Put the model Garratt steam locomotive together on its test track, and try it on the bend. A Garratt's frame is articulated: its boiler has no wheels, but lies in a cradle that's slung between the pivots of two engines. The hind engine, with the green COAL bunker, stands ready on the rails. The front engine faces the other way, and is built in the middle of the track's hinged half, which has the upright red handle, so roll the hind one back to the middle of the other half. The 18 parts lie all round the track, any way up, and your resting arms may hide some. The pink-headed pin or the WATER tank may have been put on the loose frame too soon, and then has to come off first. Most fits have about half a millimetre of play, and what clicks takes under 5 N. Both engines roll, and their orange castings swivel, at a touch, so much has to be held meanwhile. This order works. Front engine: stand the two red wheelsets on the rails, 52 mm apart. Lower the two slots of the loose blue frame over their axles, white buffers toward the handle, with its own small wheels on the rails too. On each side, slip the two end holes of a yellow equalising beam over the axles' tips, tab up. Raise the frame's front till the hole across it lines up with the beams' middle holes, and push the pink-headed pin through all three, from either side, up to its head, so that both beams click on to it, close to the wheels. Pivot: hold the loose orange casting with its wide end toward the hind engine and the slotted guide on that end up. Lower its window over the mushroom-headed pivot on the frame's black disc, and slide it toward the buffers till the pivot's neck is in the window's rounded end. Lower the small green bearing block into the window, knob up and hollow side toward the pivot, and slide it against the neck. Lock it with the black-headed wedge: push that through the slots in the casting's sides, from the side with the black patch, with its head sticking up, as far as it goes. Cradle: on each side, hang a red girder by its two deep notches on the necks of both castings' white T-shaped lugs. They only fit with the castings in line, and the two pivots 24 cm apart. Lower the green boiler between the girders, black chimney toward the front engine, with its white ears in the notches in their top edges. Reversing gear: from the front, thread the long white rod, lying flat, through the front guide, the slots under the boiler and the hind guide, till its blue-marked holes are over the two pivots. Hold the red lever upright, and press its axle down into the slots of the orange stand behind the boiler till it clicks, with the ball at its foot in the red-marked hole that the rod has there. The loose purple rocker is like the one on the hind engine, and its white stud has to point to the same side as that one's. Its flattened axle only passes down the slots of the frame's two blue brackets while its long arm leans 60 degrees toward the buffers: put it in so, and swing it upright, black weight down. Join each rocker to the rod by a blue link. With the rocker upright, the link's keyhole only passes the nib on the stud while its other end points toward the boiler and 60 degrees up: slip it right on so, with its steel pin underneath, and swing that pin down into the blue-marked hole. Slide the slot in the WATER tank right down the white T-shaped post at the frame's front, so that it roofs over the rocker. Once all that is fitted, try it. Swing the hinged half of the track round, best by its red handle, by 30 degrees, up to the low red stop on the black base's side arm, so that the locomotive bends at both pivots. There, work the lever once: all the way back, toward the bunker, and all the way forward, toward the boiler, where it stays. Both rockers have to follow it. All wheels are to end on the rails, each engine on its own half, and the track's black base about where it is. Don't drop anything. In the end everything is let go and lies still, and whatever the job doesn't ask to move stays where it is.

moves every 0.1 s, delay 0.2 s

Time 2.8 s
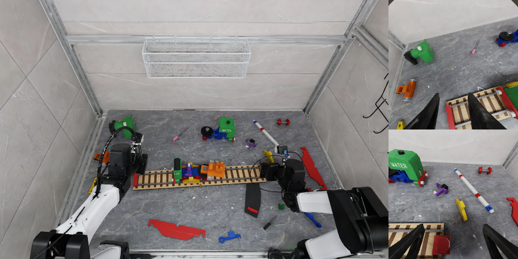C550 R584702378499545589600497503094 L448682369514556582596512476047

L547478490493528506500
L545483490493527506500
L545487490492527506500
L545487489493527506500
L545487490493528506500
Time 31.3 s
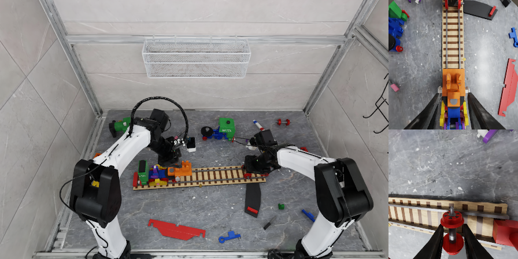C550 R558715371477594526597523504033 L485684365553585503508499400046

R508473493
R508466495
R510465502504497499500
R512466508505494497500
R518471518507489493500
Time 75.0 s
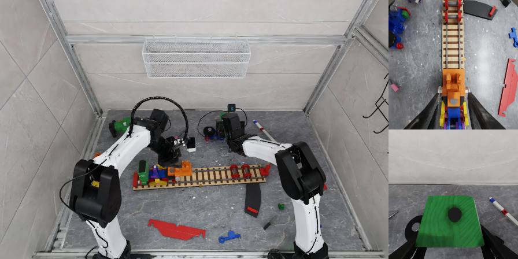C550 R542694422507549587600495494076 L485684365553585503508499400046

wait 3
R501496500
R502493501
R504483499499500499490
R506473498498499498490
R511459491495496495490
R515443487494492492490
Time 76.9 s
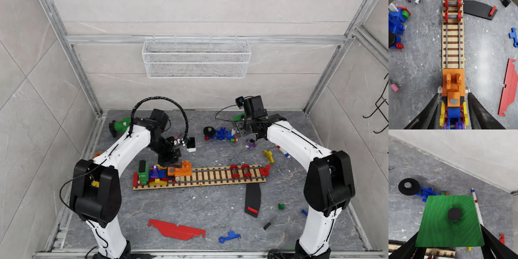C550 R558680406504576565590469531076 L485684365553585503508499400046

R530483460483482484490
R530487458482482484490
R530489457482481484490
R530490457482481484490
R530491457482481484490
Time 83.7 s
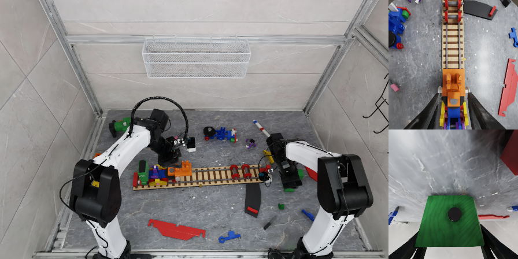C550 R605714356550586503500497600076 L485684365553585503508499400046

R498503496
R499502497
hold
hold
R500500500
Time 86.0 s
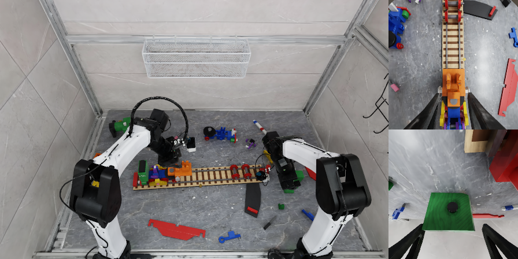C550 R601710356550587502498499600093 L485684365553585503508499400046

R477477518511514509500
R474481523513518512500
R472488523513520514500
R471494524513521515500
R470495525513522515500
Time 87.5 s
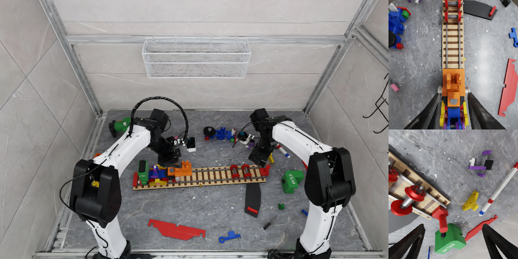C550 R572702381516596522562473573093 L485684365553585503508499400046

R465490544521523518500
R464489545521522519500
R465489546521523519500
R465488547521523520500
R465487548522523520500
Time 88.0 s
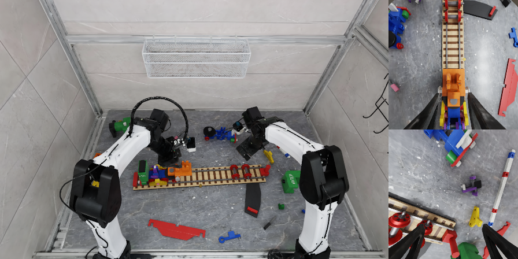C550 R561703391508594534582474551093 L485684365553585503508499400046

R464485549523523520500
R464484550524523520500
R465484550524523520500
R467483550524523519500
R471481549523522518500
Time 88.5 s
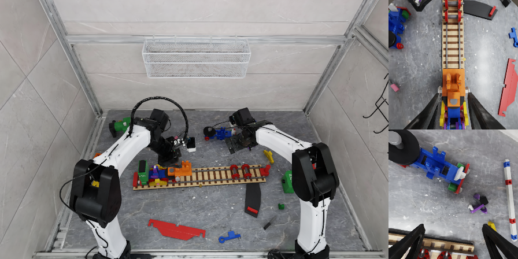C550 R550706401502588547595483527093 L485684365553585503508499400046

R476478544521519516500
R480478540520517514500
R483477537519515513500
R484478534518513511500
R484479532516512510500
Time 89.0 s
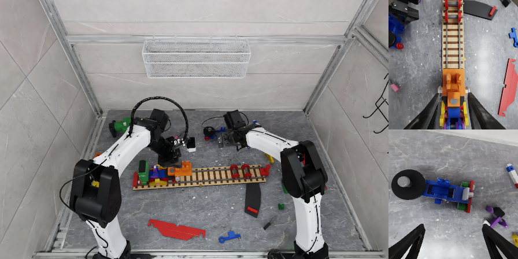C550 R543707409502581558600493507093 L485684365553585503508499400046

R485479530515511510500
R488477527514509509500
R489478526514508508500
R489479526514508508500
R487480527514508508500
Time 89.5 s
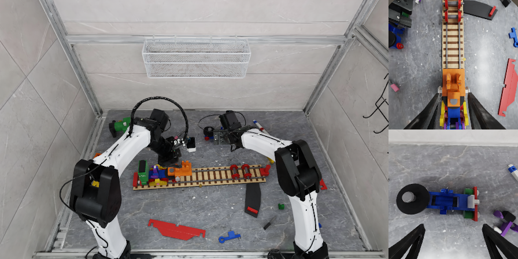C550 R540708413503578562600498498093 L485684365553585503508499400046

R488480524513507507500
R490478523512505507500
R492476521512504506500
R493476521511504506500
R493477520511504505500
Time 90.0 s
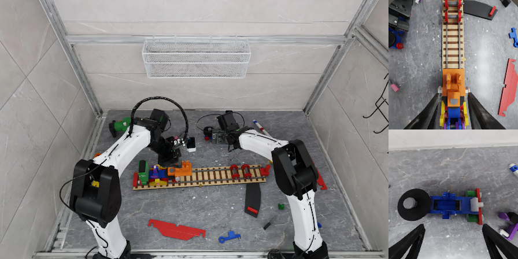C550 R539709415503577564600500495093 L485684365553585503508499400046

R494477520511504505500
R494480517510503504500
R496486512507502503500
R497493506504501502500
R498498502
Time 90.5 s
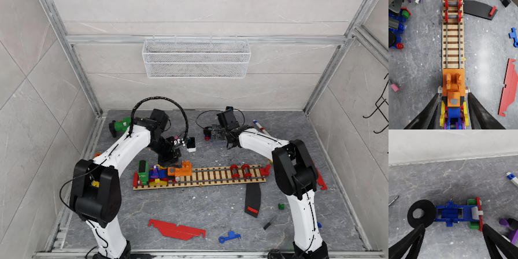C550 R538703419502571570600505492093 L485684365553585503508499400046

hold
R500502499
R500503499
R501503498
R501502499
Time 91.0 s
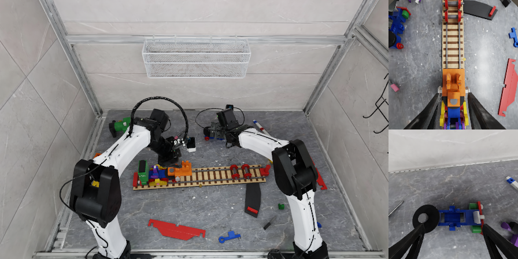C550 R537702420502569572599506492093 L485684365553585503508499400046

R501502499
R501502499
R501501499
R501502499
R501502499
R501502499
R500501498
R500502498
R500501499
R501502499
R502502500499500500460
R502503501499500500460
R501505503499499500464
R500506503499499500485
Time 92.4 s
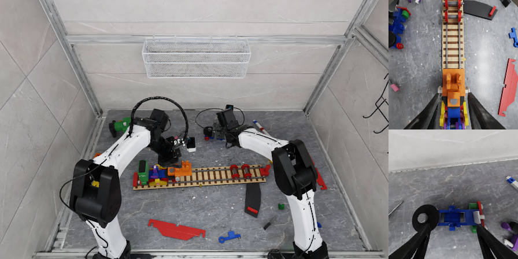C550 R537702420502569572599506492055 L485684365553585503508499400046

R500507505499499500492
R500505507
R500502510
R500499512
R500499515
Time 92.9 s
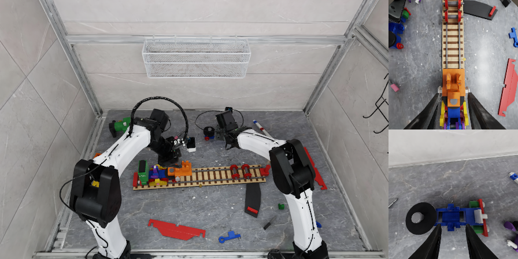C550 R537707420503571570600505491040 L485684365553585503508499400046

R499500515
R499501515
R499500512
R499499512
R499497513
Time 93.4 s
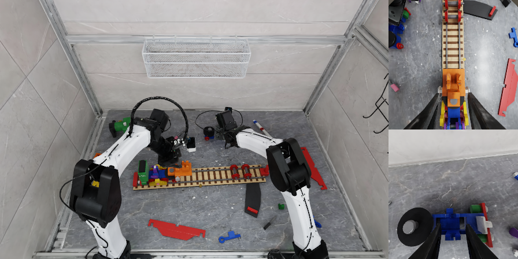C550 R537711423503572569599505491040 L485684365553585503508499400046

R499497513502498501500
R499497512
R499496511
R499495509
R499494508
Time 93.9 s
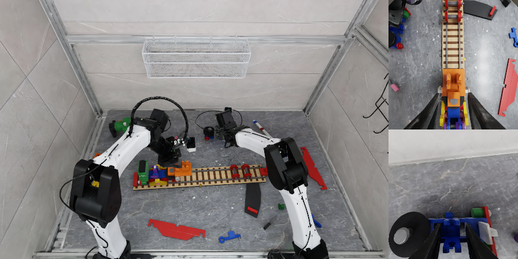C550 R538713425503572569600504491040 L485684365553585503508499400046

R499493507
R499493507
R499493507
R499493507
R499494506
R499496504
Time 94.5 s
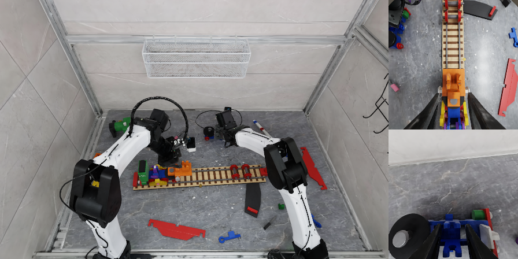C550 R537712426502572570600505492040 L485684365553585503508499400046

R499499502
hold
R499500500501501500476
R499499500501501500476
R500499500501501500487
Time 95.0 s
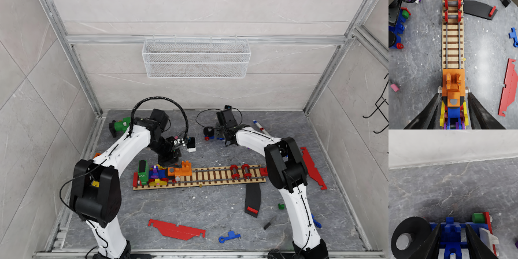C550 R537711427501571570600505493029 L485684365553585503508499400046

R500499500500501500494
R500500500500501500494
R500499500500501500494
R500497500500501500488
R501495500
R501489500
R501483500
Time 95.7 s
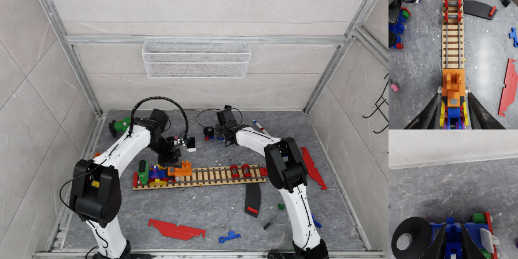C550 R537711427501571570600506493022 L485684365553585503508499400046

R502474493501500500490
R503465487
R506458476504499499490
R510451465505499499490
R510447464507498499490
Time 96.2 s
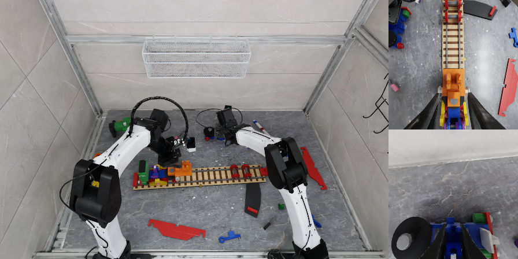C550 R538711425502573569600505492022 L485684365553585503508499400046

R507443466511497500490
R505439469514497502490
R506435471517498503490
R505431474519498504490
R505431476521498504490
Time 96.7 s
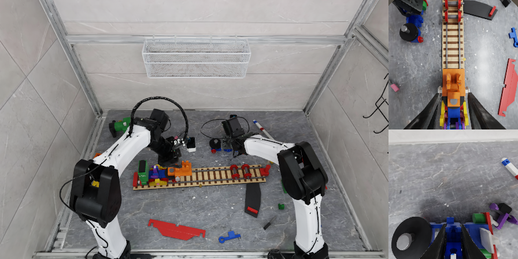C550 R545709405504576564600498496022 L485684365553585503508499400046

R502438486520499505490
R503444483519499504490
R505448480518499504490
R508450471518499504490
R508451468518499504490
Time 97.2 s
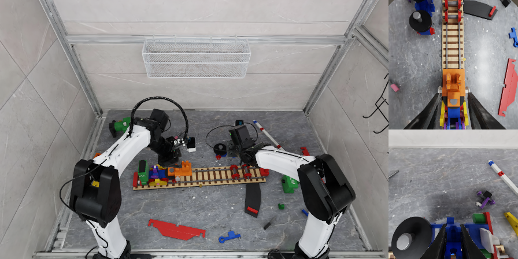C550 R548700392502571570600498500022 L485684365553585503508499400046

R507452470519499504490
R506455474519499505490
R504459487517500505490
R503467492516501505490
R502472494515501505490
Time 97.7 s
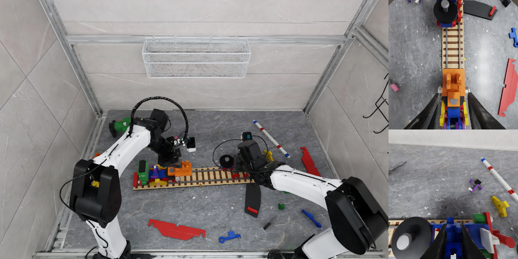C550 R552696376499567574600496504022 L485684365553585503508499400046

R502477491515501505490
R502475494514500505490
R500474501514501506490
R498474507514502506490
R498477508514502506490
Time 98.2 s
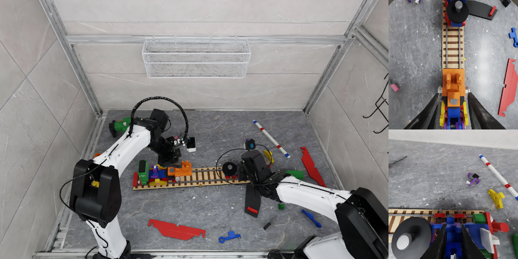C550 R554698370499565576600495505022 L485684365553585503508499400046

R498479507513502506490
R499481507512502505490
R499483506511502504490
R500484506510502504490
R500484506509502504490
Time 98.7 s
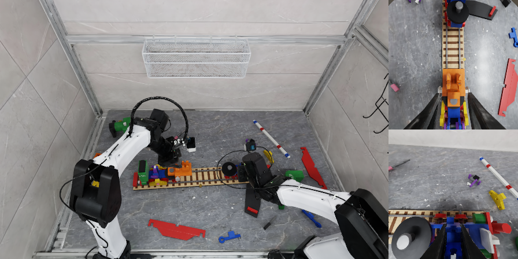C550 R553698371497562578600497506022 L485684365553585503508499400046

R501484506509502503490
R501484506508502503490
R501484506508502503490
R501484506508502503490
R500484506508502503490
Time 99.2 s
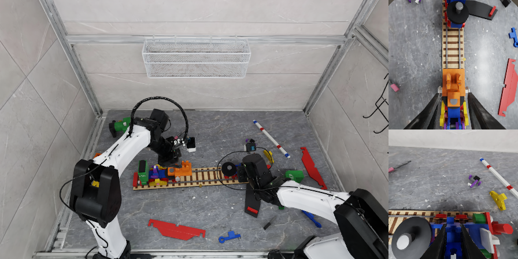C550 R553698371497561579600498506022 L485684365553585503508499400046

R500484506508502503490
R500485505507502503490
R499486504506501503490
R498487503504501503490
R498489503503500502490
